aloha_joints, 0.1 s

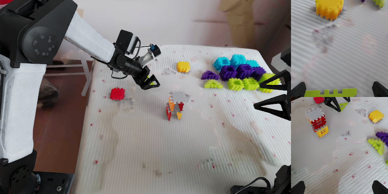R joints -30 73 52 -69 -49 -90, 233 -295 168, 38 66 -64, 87 -50 -1, 94. L joints -27 125 74 4 27 25, 433 5 30, 33 -68 -65, -89 -45 2, 94. Camera -99 22 501, 67 1 -75, 5 -100 3
[-0.463, 2.186, 1.292, 0.065, 0.476, 0.437, 0.99, -0.519, 1.281, 0.908, -1.203, -0.863, -1.569, 0.99]

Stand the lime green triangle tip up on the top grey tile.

[-0.458, 2.186, 1.293, 0.078, 0.455, 0.426, 1.00, -0.519, 1.281, 0.908, -1.203, -0.863, -1.569, 1.00]
